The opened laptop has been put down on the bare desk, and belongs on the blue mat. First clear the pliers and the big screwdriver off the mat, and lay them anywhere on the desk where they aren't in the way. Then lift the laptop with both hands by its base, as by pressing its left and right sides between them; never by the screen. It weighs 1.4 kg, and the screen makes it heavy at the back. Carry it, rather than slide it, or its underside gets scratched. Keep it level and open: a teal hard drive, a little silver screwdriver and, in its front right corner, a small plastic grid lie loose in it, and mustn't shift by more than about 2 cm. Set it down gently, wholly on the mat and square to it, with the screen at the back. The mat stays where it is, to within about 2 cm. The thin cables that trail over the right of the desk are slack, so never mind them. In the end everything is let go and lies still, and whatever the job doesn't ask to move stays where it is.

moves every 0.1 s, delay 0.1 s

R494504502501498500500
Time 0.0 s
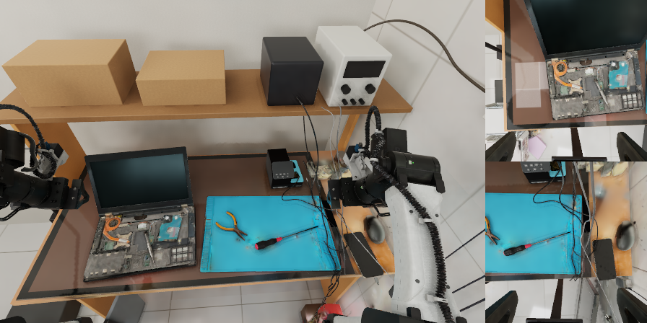C545 R573632348497590544600500507094 L397629342499588548600500503094

R487509504502496500500
R471518509504492501500
R457521514508488501500
R446523518512486501500
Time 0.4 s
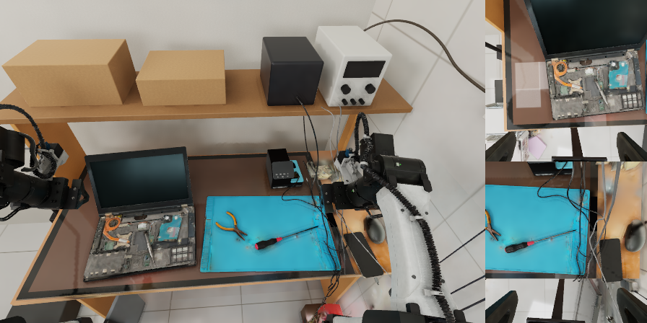C545 R566641349492592540599502515094 L397629342499588548600500503094

R443524523515485502500
R441524527517485503500
R441523530518486504500
R439521532518486505500
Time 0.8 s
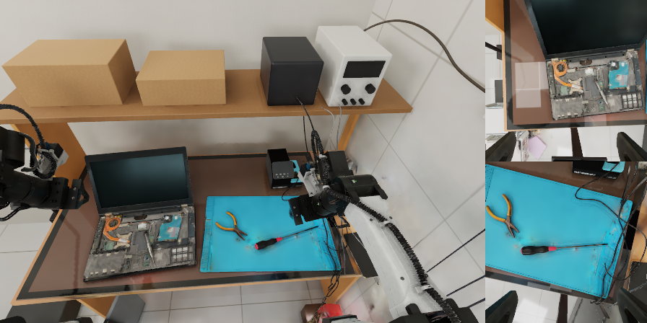C545 R546655352483589542594502535094 L397629342499588548600500503094

R437521534518485507500
R436524536517485507500
R434528535515484508500
R432528534515483508500
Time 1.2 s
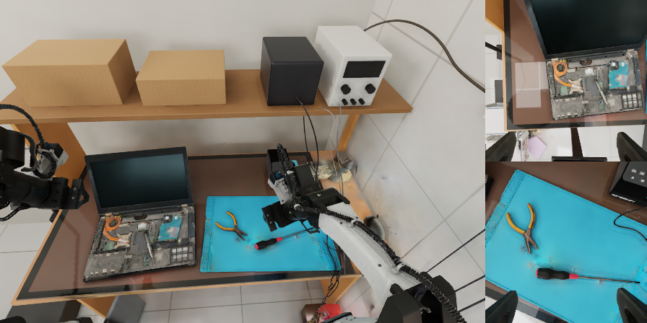C545 R528668359472584546586501551094 L397629342499588548600500503094

R430525534515482510500
R427525532515481511500
R425525530514479512500
R429523526514479511500
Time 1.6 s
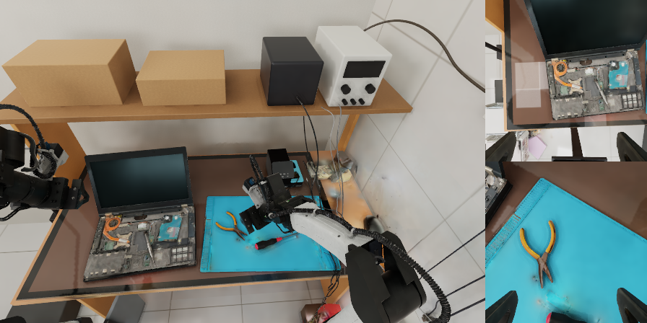C545 R510682367461579546577501563094 L397629342499588548600500503094

R433522523513480511500
R445516520512484511500
R455512518512487510500
R467502516511490509500
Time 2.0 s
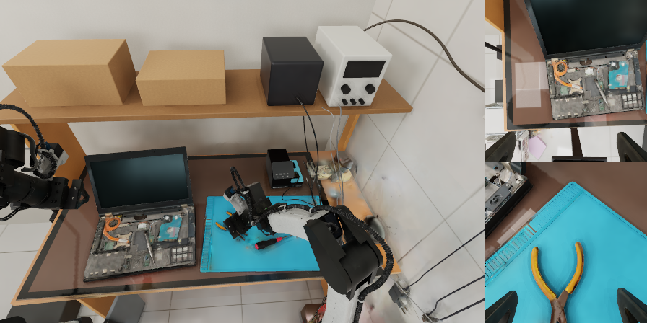C545 R497696371451576543568503573094 L397629342499588548600500503094

R475497513510492508500
R480492509508494506500
R484492506506494505500
R486493503505495504500
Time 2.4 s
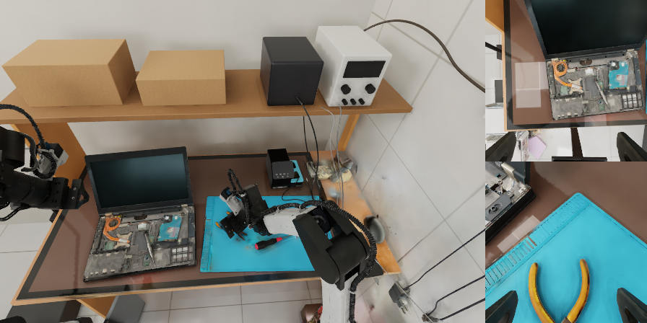C545 R494697374447572546566501575094 L397629342499588548600500503094

R487494502504495503500
R488496501503495503500
R489496500503495502500
R490496501502496502500
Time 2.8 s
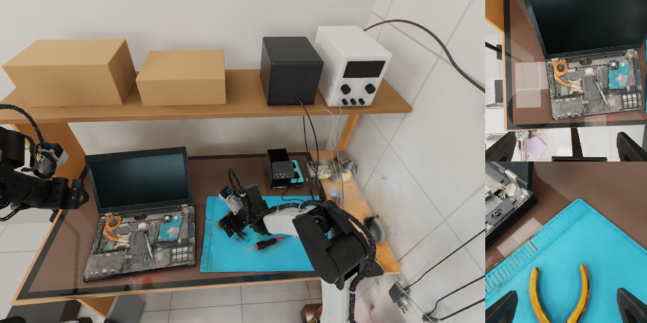C545 R493697374445570546565501576094 L397629342499588548600500503094

R492495501502497502500
R495495503
R497495504
R498496503
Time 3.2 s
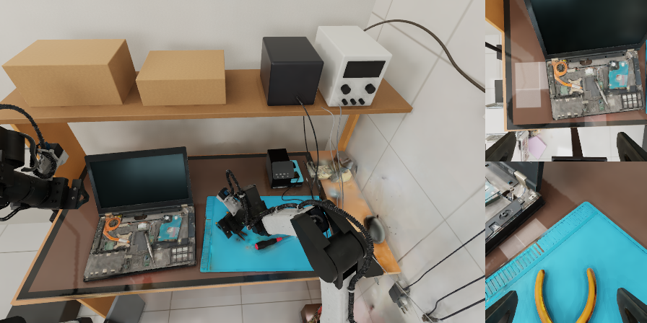C545 R491696374443569545563501578094 L397629342499588548600500503094

R499497503
hold
hold
hold
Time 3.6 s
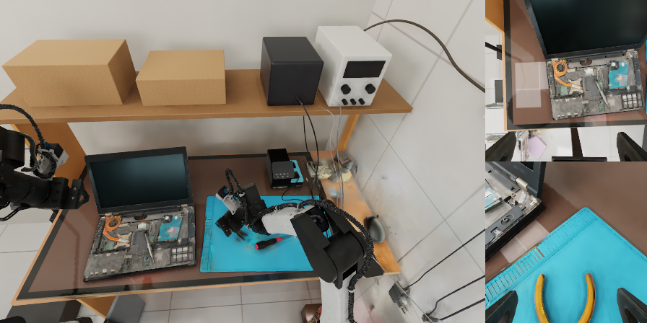C545 R490695374443568545562500578094 L397629342499588548600500503094

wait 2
R499507499500499499500
R497512499
R497517499500498500500
R496517499
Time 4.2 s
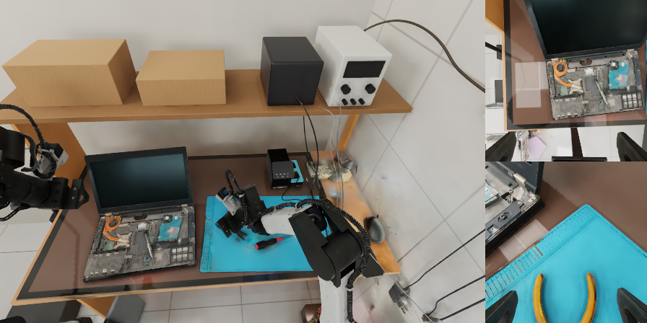C545 R490699374443569544562501578094 L397629342499588548600500503094

R496513499
R497509498
R499508497
R499508496
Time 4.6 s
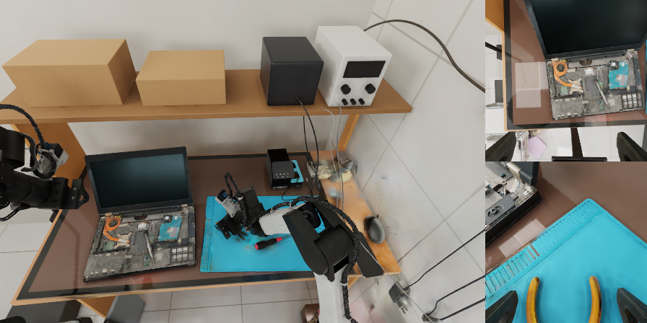C545 R489702376442568545562500579094 L397629342499588548600500503094

R500510495
R501512493
R501511493
R502509492
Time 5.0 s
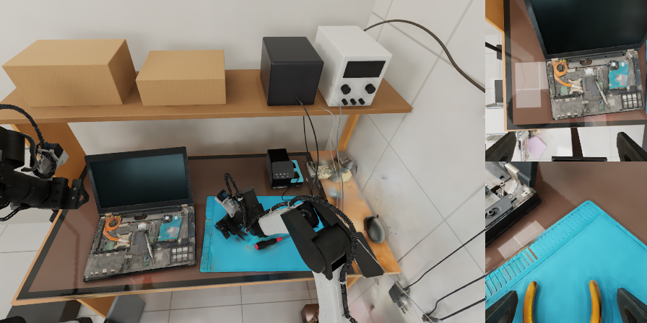C545 R489703376442567546562500579094 L397629342499588548600500503094

R502508492
R502508491
R503508491498498498500
R503509491498498498500
R503508492
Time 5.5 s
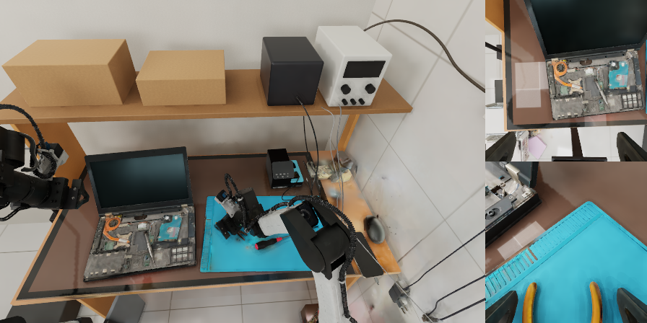C545 R489703376441567545561500579094 L397629342499588548600500503094

R503507493
R502504495
R502504496
R501504496
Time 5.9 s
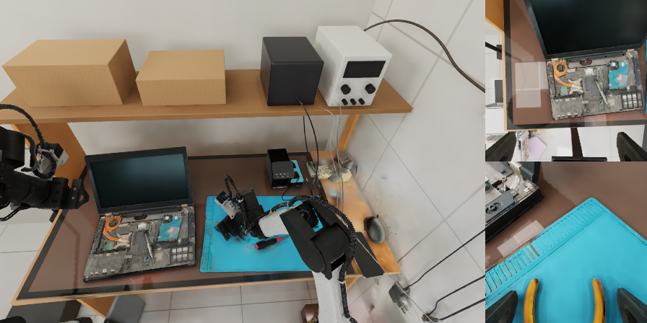C545 R489703375441567545561499580094 L397629342499588548600500503094

R501504496
R502504496498500499468
R501504496498500499468
R502504496498500499484
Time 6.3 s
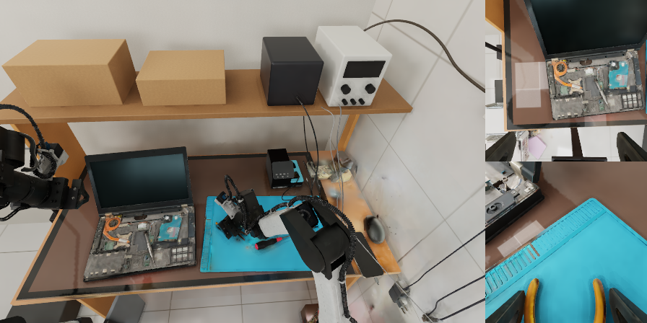C545 R489703375441567545560499580073 L397629342499588548600500503094

R502504497498501499491
R502504497498501499491
R502504497498500499491
R502497497
R502491497
R502476497
R502460497
R501454499
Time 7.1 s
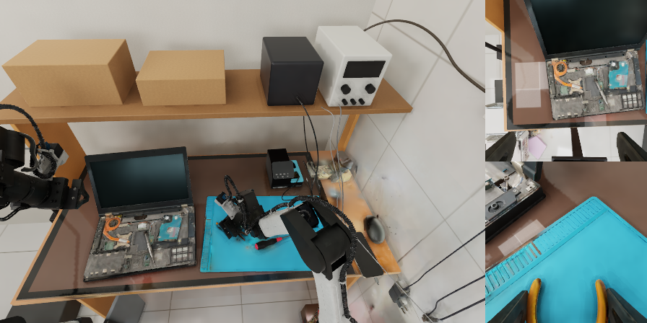C545 R490703373443570542560501580073 L397629342499588548600500503094

R497449505
R493451513506501505490
R491454516508501506490
R490458517509501507490
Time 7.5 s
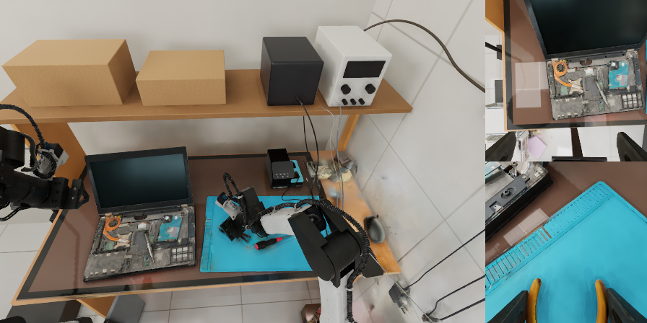C545 R492701369446575537560503580073 L397629342499588548600500503094

R489458518509501507490
R489457520510501508490
R489456520510501508490
R490460519510501507490
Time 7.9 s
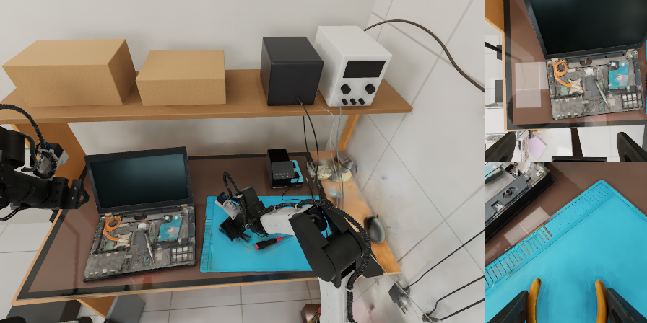C545 R491698371445574539560503580073 L397629342499588548600500503094

R493471513507501505490
R497488508503501503490
R500500504
R501503502
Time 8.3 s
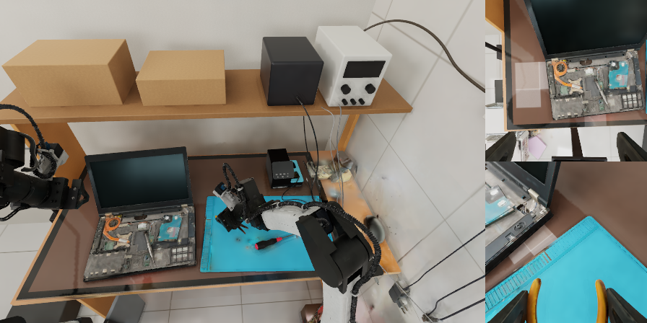C545 R489690374442569543560500580073 L397629342499588548600500503094

R501503502
R500503502
R500503501
R500503501
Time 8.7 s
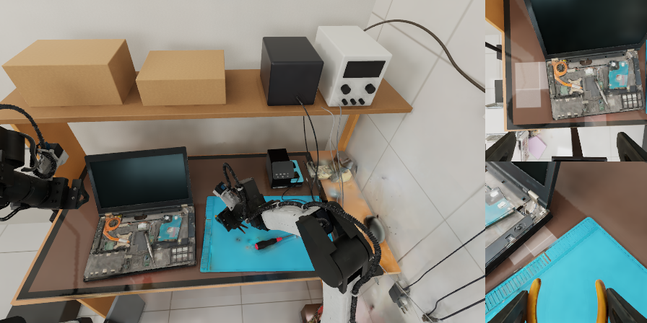C545 R489690374442568544560500580073 L397629342499588548600500503094

R500504500
R500504499
R500505499
R501505499
R501505499
R501505499
R501505499
R501505499
R501504499
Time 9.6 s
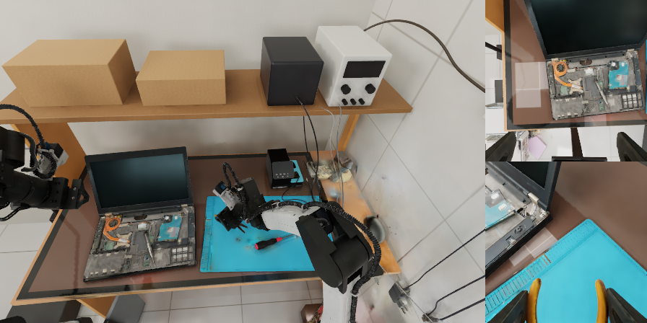C545 R489690374441568544560500580073 L397629342499588548600500503094

R500503499
R500502499
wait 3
R502501507500502500490
R503501514
R505501532500506500490
